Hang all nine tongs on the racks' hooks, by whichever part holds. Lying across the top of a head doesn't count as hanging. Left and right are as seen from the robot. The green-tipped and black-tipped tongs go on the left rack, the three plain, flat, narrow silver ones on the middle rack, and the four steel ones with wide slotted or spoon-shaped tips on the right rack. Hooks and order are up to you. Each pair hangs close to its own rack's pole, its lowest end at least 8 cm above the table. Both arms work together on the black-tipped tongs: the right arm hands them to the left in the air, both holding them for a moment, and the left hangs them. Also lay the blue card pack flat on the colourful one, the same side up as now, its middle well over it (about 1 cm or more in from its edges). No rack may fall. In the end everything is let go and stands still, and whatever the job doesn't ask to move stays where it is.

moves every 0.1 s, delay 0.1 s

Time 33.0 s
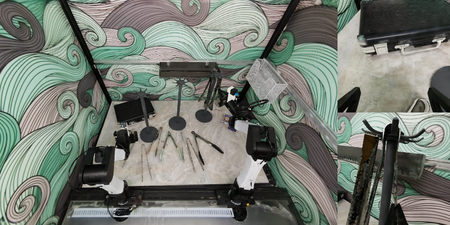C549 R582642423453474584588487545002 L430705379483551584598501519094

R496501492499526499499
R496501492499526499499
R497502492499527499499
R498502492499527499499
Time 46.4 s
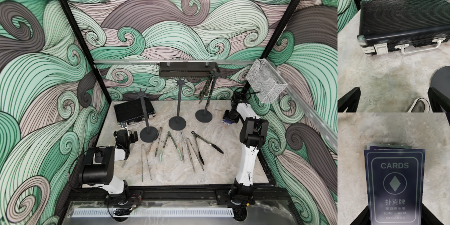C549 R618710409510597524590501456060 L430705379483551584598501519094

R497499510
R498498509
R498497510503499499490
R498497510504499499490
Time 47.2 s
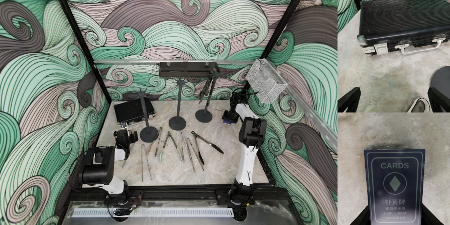C549 R617712410510597524590502456060 L430705379483551584598501519094

R497500504
R497500504501499499490
R497500503
R497500503
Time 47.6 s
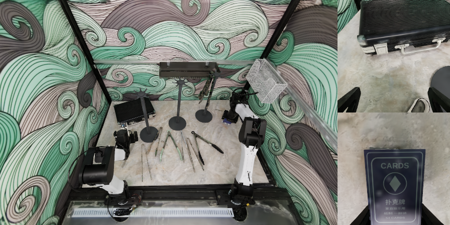C549 R617713411511596525590501457060 L430705379483551584598501519094

R497500503
R498500502
R498500502501500500504
R498500502
R499500502500500500490
hold
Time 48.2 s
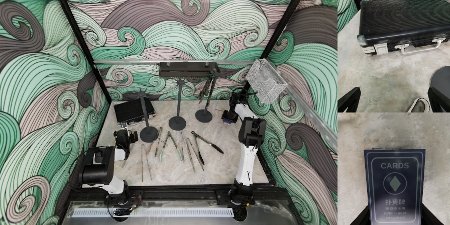C549 R617713411511596526590501457060 L430705379483551584598501519094

hold
hold
R500500500500500501529
R500500500500500501529
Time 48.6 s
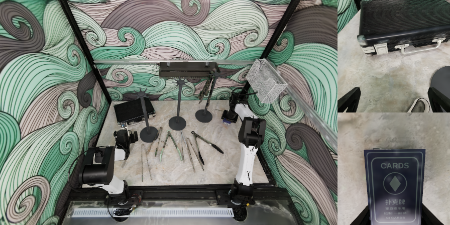C549 R617713411511596526590501457064 L430705379483551584598501519094

R501499500500500500519
R502496500
R502495500
R502495500
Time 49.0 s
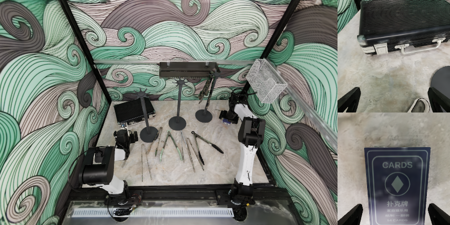C549 R616714411510596525591502458088 L430705379483551584598501519094

R501486497
R500476494
R495462485
R491449477
R478441470
R466444465502500500500
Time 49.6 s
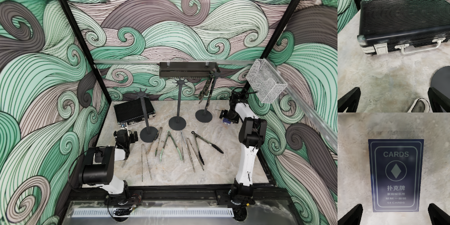C549 R614707408510597524591501458088 L430705379483551584598501519094

R460459465
R461474466499501501500
R465482467
R479487474498503500500
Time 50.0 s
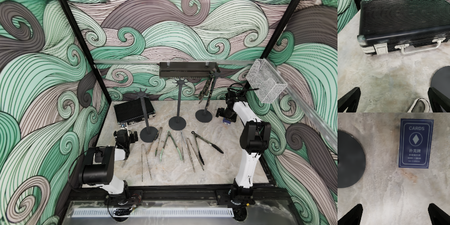C549 R601695400508596527592503462088 L430705379483551584598501519094

R479485477
R476485477501502499500
R468484473
R475485478
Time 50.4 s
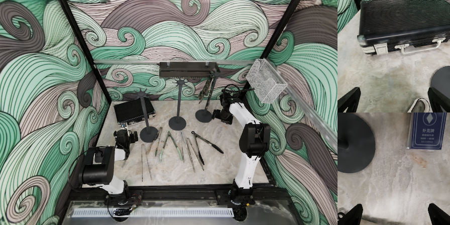C549 R591693394507597525592503462088 L430705379483551584598501519094

R475486480501502500500
R475489479501502500500
R470491476
R476491479
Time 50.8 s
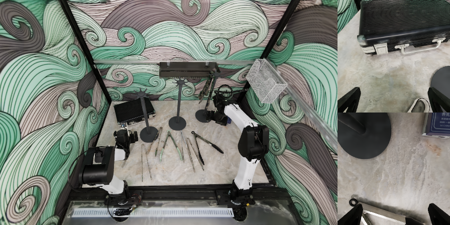C549 R580691390505596526593505464088 L430705379483551584598501519094

R475491482502501499460
R475492483502502499460
R470494482502501499460
R476493486502501499476
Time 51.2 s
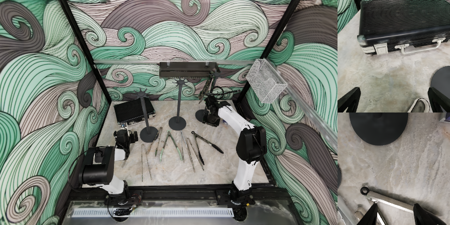C549 R569691386504596526594505467043 L430705379483551584598501519094

R475494486502501500486
R475495488503502499500
R469497488503502499500
R476497490503501499500
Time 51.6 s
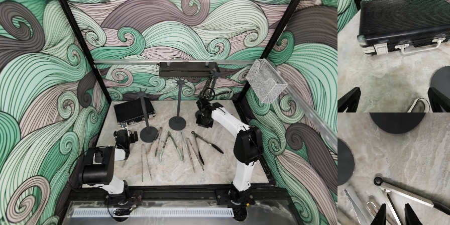C549 R558691383503596527595506469025 L430705379483551584598501519094

R475499493503501500500
R473501496503502500500
R467502497504501499500
R473503499503501499500
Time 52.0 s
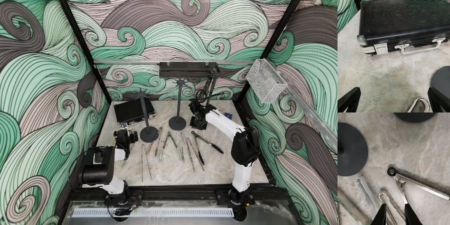C549 R547691379501596529596507472025 L430705379483551584598501519094

R472505498503501499500
R472505499503502499500
R466505500504501499500
R473504499504501499500
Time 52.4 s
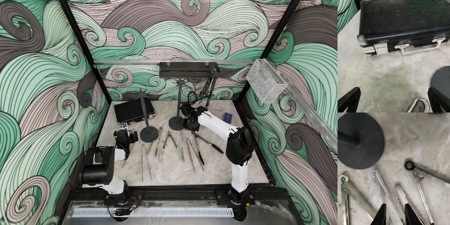C549 R536692378500595530597508475025 L430705379483551584598501519094

R473505498504501500500
R473505499504501500500
R466506501504501500500
R473505501504501499500
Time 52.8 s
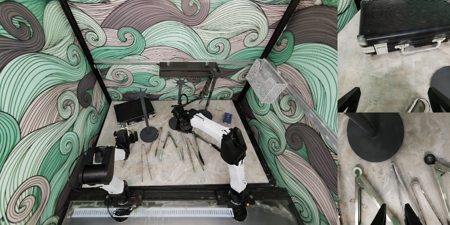C549 R524694376498595532597510478025 L430705379483551584598501519094

R472506499504500500500
R472506499504501499500
R465507500505500500500
R474506500504501499500
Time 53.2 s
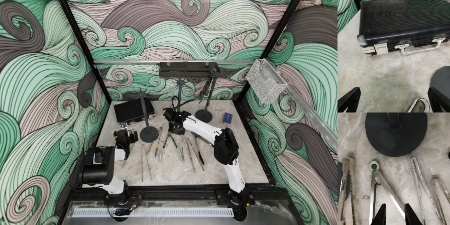C549 R513696375495594534598512482025 L430705379483551584598501519094

R475509496503500499500
R473508498504501500500
R469508499505500500500
R476508499504501499500
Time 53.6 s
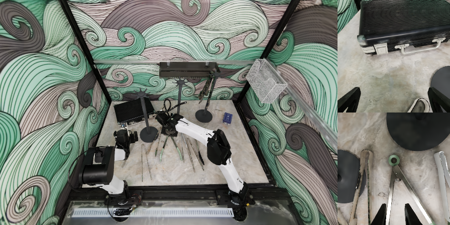C549 R501699373492593536598514485025 L430705379483551584598501519094

R479508498503500499500
R484506500503501499500
R487505500503502499500
R490506499503502498500
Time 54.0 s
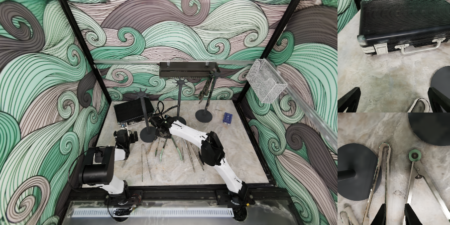C549 R492701372489592538598517488025 L430705379483551584598501519094

R492506498503501498500
R495506499502501498500
R497505501502502498500
R496504502503502498500
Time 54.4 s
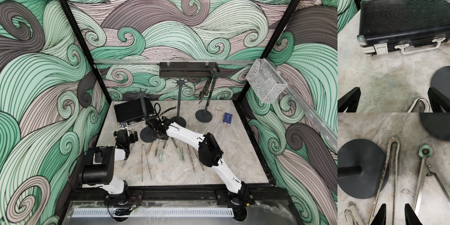C549 R488702371488591539598517490025 L430705379483551584598501519094

R496504501503502498500
R496505500502501498500
R499505500502502498500
R502504502502502497500
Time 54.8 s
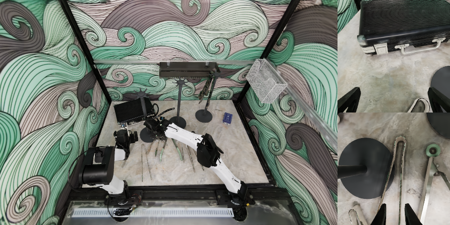C549 R485702371487591540598518490025 L430705379483551584598501519094

R504503503501502497500
R505503503501502497500
R506504502501502497500
R506504501501502497500
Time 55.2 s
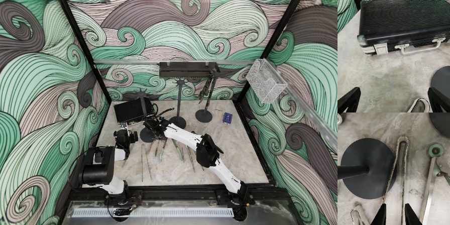C549 R484702371487590541598519490025 L430705379483551584598501519094

R506504501501502497500
R505504500
R504504500
R502504499
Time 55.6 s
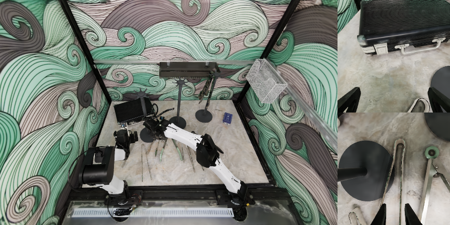C549 R485702371489590542598517489025 L430705379483551584598501519094

R501504499
R501503499
R500502499
hold
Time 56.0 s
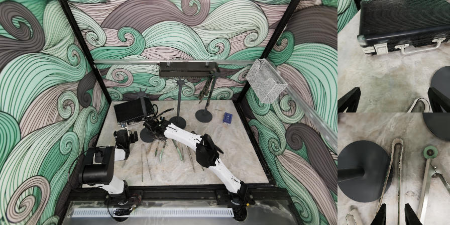C549 R486703371490590542598516488025 L430705379483551584598501519094

hold
hold
R500506498
R500512497500501501500
R500516501
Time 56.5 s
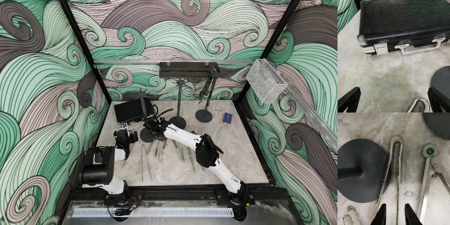C549 R486706370492591541598514488025 L430705379483551584598501519094

R496510507502501504500
R493503511503501505500
R494503510502501504500
R495506507502501503500
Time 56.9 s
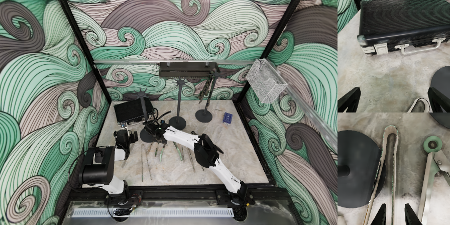C549 R487711370492591540598514488025 L430705379483551584598501519094

R496508506
R498509505
R498508505
R498508505
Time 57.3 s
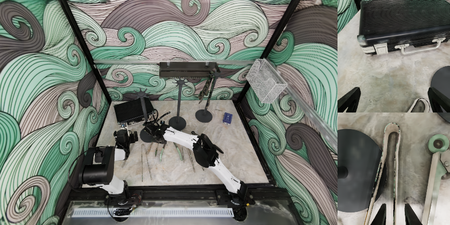C549 R486714370492591541598514488025 L430705379483551584598501519094

R497506506
R498504506
R498502505
R499500505
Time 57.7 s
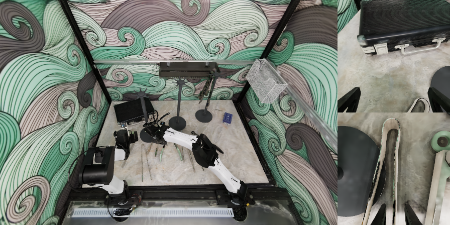C549 R486716370492591541598515488025 L430705379483551584598501519094

R499499505
R499499505
R499500504
R499500504
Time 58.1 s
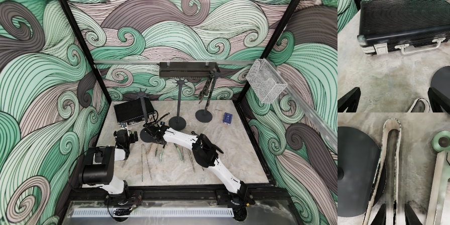C549 R486716371491591541598515488025 L430705379483551584598501519094

R500500503
R501500502
R501500502
R501500501
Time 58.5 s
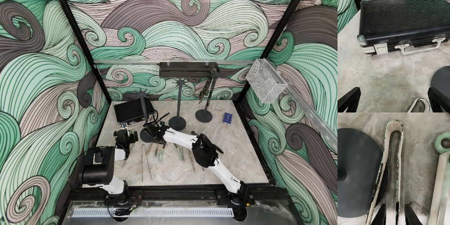C549 R485716371490590542598516488025 L430705379483551584598501519094

hold
hold
hold
R500500500500500500476
R500500500500500500476
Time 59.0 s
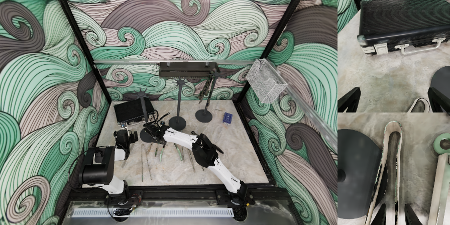C549 R485716371490590542598516487017 L430705379483551584598501519094

R500500500500500500492
hold
hold
hold
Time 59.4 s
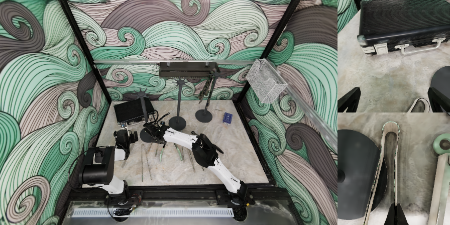C549 R486716372491590542598516487002 L430705379483551584598501519094

R500484500
R501469499
R507451501500499502499
R512438503502498504499
R523427503503497506499
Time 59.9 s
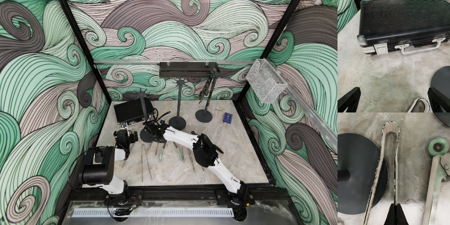C549 R486713371492591541598515487002 L430705379483551584598501519094

R517432502504497507499
R519426501505495510499
R524428500506493511499
R533429499507491511499
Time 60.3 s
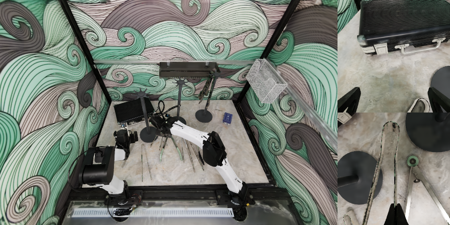C549 R495697374489589543598518487003 L430705379483551584598501519094

R538423503511491515499
R537418506514490518499
R537420505517489518499
R535424506519487518499
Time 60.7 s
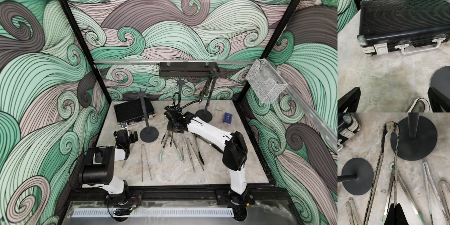C549 R511681374481586548596526492003 L430705379483551584598501519094

R537430507521486518499
R538432508523486517499
R538433511526486517499
R536431514529485516499
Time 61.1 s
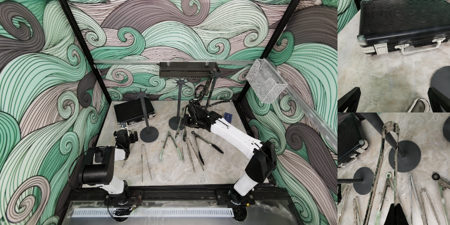C549 R530667377468575557592538501003 L430705379483551584598501519094

R530436514529485514499
R524440514529485512499
R517445511528485511499
R516447510528485510499
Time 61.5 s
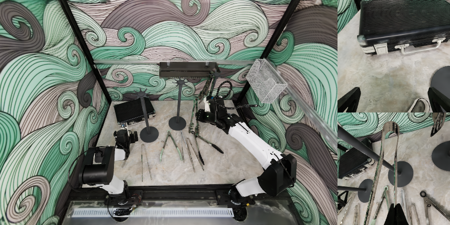C549 R545657383459560569588545513003 L430705379483551584598501519094

R519446510529486509499
R518446508529487508499
R519445507531487506499
R520445507533486505499
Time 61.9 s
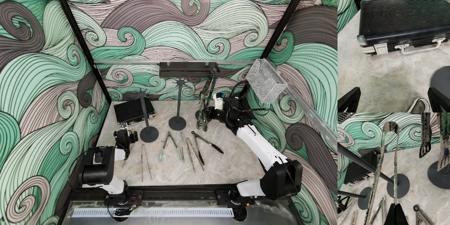C549 R556652388453546575585548524003 L430705379483551584598501519094

R517447505531487504499
R519448505532487503499
R520448504534486502499
R516453502532487501499
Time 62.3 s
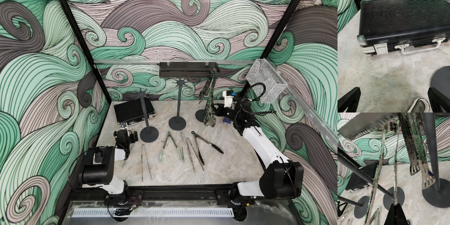C549 R568646393448530580582545536002 L430705379483551584598501519094

R519457505532488499499
R519462506532487497499
R515466504529488496499
R519468504530488495499
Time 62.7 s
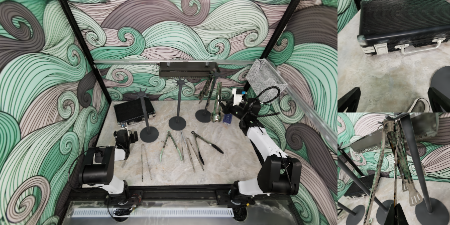C549 R579641398445512582579538548002 L430705379483551584598501519094

R519467504533488493499
R512469501529489493499
R515470502530490492499
R515467502532489491499
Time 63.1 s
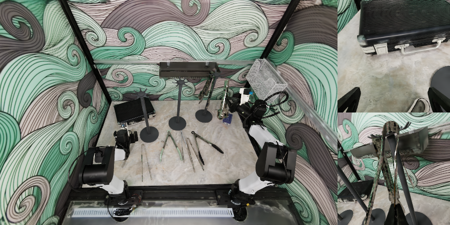C549 R589641404442498581578526557002 L430705379483551584598501519094

R515467507534489490499
R516466509533491489499
R506461508531492489499
R497457506529492489499
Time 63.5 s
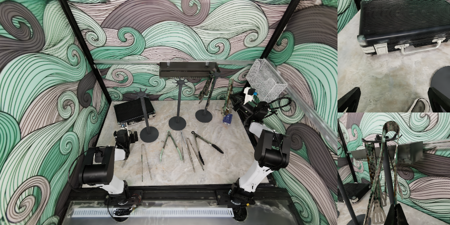C549 R597641411437485576575510565002 L430705379483551584598501519094

R492461500523493491499
R488467498516495493499
R485473498511496495499
R484475500508497496499
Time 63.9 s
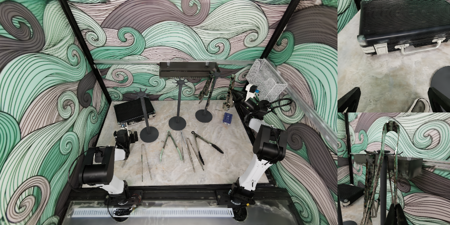C549 R598635415433476571573495568002 L430705379483551584598501519094

R483478502507497496499
R486482503505498497499
R488483504504499497499
R490484505504499498499
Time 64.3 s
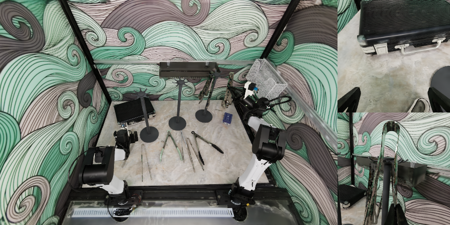C549 R595631416431476568572492569002 L430705379483551584598501519094

R490484506504500498499
R491486504504500499499
R493487502504500499499
R495487500504500498499
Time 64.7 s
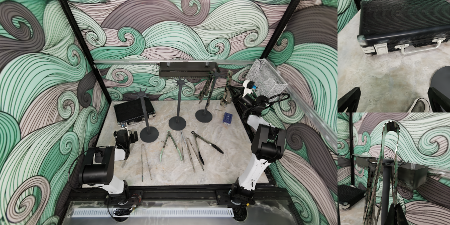C549 R593630418431476568571492570002 L430705379483551584598501519094

R495487499504500498499
R495486499505500498499
R495485498505500498499
R495486498505500498499
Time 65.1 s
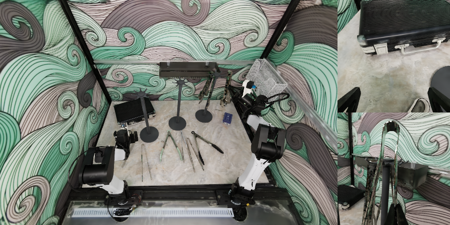C549 R593630418431476568572492569002 L430705379483551584598501519094

R496490497503500499499
R498493497
R499494497
R500495497
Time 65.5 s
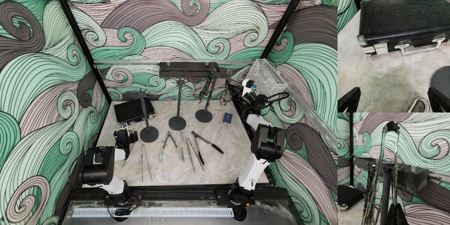C549 R592629419431475568571490569002 L430705379483551584598501519094

R499495497
R499495497
R499495497
R499495497
R500495497
R500497498
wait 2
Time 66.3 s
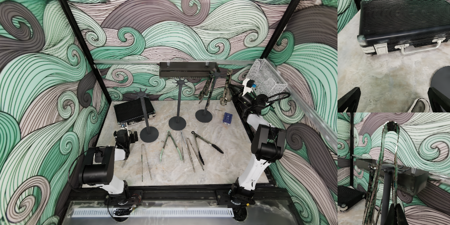C549 R592627418431475568571489569002 L430705379483551584598501519094

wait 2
R497501499
R494501499500499499499
R491501502
R490501506
R487502513
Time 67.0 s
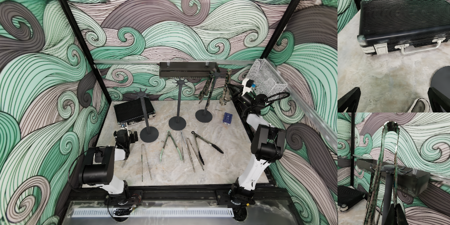C549 R590627418430474567571488570002 L430705379483551584598501519094

R486501519
R487506522
R489516525497501501499
R497534523495502502499
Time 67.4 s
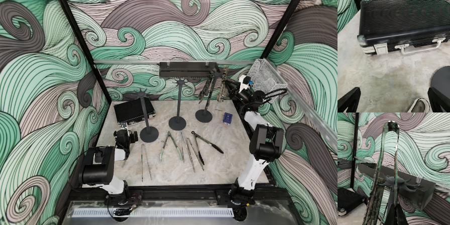C549 R585621419429472564570483570002 L430705379483551584598501519094

R502545520493502502499
R506549514494502502499
R507550508495501501499
R507550505496501501499
